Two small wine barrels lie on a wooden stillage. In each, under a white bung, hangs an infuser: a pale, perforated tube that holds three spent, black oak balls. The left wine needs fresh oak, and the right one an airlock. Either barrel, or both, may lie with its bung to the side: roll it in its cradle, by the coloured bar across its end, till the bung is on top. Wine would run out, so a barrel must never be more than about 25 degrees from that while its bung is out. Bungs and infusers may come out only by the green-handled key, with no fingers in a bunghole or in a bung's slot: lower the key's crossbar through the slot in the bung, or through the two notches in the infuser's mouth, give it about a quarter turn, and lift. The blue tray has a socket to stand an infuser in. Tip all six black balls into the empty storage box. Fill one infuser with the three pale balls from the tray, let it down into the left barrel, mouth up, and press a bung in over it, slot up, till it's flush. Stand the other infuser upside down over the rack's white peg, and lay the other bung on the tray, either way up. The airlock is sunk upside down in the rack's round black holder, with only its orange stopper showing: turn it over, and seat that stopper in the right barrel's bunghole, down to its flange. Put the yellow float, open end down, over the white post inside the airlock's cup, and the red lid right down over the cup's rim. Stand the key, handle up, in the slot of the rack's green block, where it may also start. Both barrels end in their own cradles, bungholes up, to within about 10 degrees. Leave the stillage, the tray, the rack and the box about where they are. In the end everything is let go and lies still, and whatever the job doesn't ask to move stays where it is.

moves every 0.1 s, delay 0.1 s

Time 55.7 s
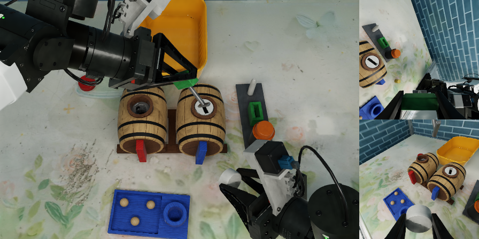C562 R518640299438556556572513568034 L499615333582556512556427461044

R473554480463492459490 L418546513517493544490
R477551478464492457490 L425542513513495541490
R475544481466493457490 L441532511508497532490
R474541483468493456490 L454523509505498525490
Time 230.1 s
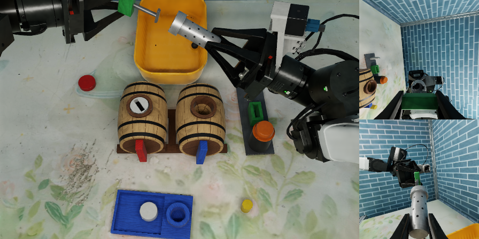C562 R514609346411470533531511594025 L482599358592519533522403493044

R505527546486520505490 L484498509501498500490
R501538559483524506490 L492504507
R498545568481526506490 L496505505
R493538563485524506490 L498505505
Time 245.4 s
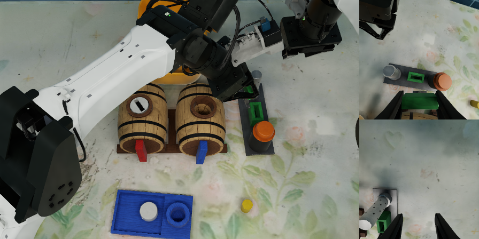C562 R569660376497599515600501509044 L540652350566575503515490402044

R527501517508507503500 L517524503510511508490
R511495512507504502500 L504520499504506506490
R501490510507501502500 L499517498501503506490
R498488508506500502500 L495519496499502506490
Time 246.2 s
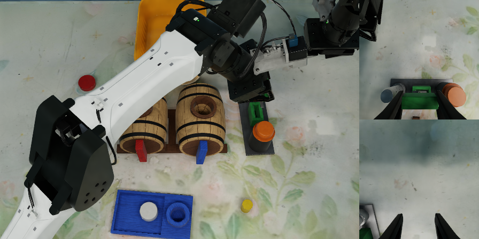C562 R577664379497598519600502502044 L546655351565576504506501400044

R499488504504500501500 L496513498498500504490
R499495502 L497506498
R500501500 L499502498
R500504499
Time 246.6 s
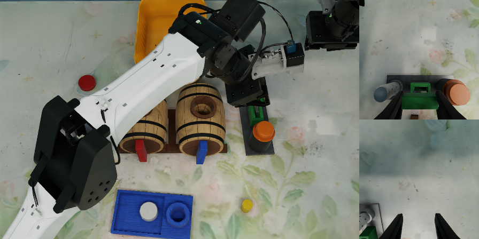C562 R576660381496597524600503502044 L544658351562579503505500400044

R500504499
R500504499
R500504499
R500504499
R500504499
R501504499 L500498500
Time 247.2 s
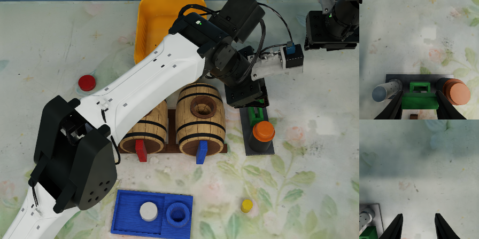C562 R576660381496597524600503502044 L544659351561579503505499400044

R501504499 L501497501
R500503499 L501497501
R500503500 L501497501
L501497501
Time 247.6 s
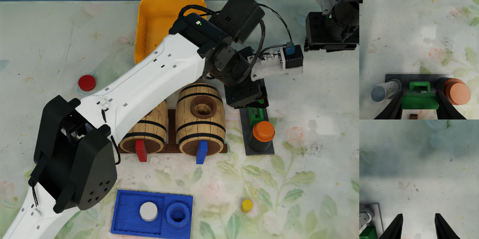C562 R576661380496597523600503502044 L544659351561579503505499400044

L501497501
L501497501
L501497501
L501497501
L500497500
L500498500
hold
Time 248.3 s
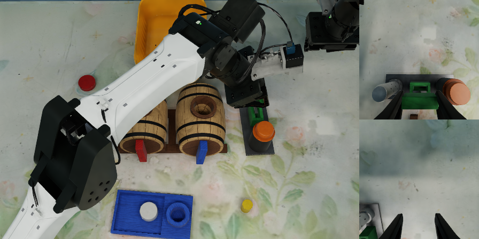C562 R576661380496597523600503502044 L544659351561579503505499400044

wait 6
L501499499
L502499498499501499490
L502499499
L503499499500501498490
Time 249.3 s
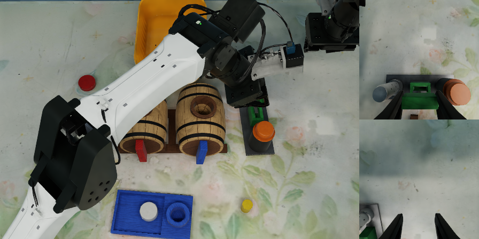C562 R576661380496597523600503502044 L544659351561579503505500400044

L503499499
L503500499
L502498498
L502497498
L502497498
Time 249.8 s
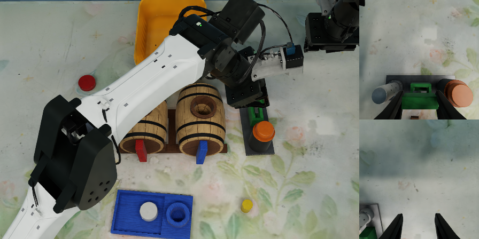C562 R576661380496597523600503502044 L545660351562578503505500400044

L501497498
L501496499
L501496499
L500496500
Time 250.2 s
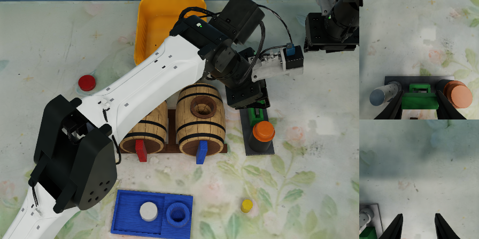C562 R576661380496597523600503502044 L545660351562578502505499400044

L500496500
L500496500
L500497500
L500497500
L500497500
L500497500
L500497500
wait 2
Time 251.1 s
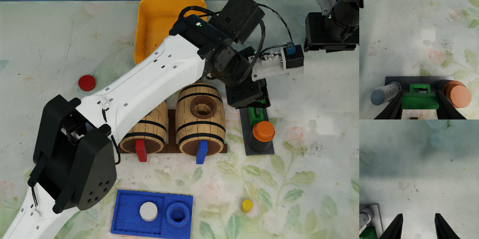C562 R576661380496597523600503502044 L545659351563578502505499400044

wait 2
L501500501
L502500501
L502502502501500499490
L501508501
L500514499
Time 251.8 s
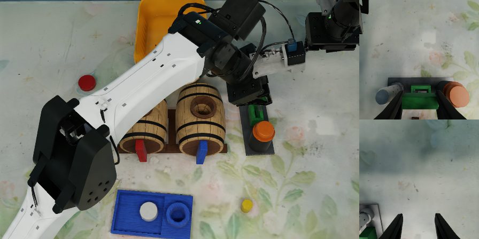C562 R576661380496597523600503502044 L545658351564577503505500400044

L500513499499500501490
L501509500
L502507501
L503510502
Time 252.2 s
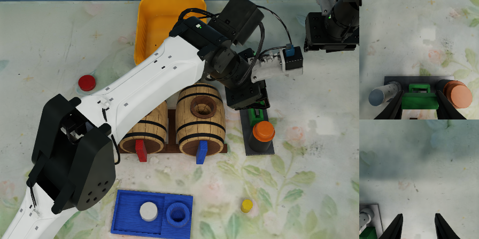C562 R576661380496597523600503502044 L545660351563578502505499400044

L503513502
L502516500
L500520499
L500520498
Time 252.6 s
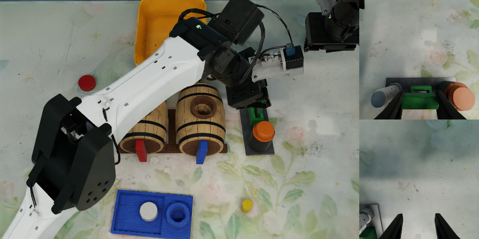C562 R576661380496597523600503502044 L545662351563577503505500400044

L500512499
L501505501
L501504501
L501504500
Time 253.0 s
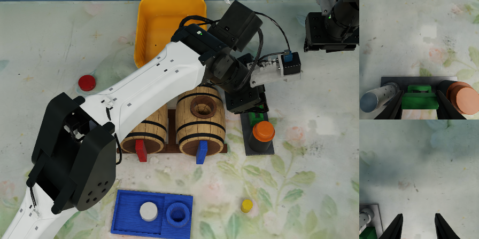C562 R576661380496597523600503502044 L545664350563578502504499400044

L500504500
L500504500
L500503500
hold
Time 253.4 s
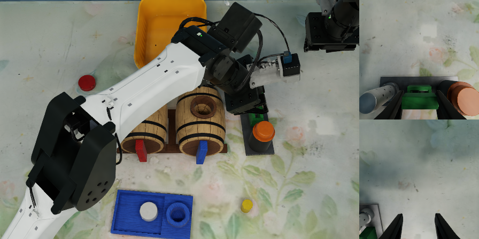C562 R576661380496597523600503502044 L545665350563578502504499400044

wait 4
L500502500
L500503500
L500505501
L500507501
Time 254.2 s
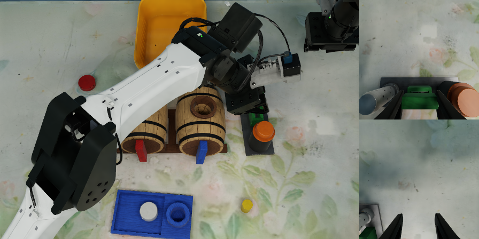C562 R576661380496597523600503502044 L545665350563577502504499400044

L500506501
L500506501
L500504501
L500503501
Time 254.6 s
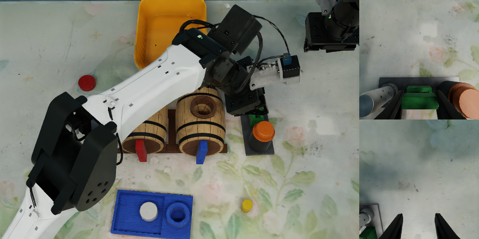C562 R576661380496597523600503502044 L545666350563577502504499400044

L499503501500500501514
L499503501500500501514
L500503501499500501513
L500503501
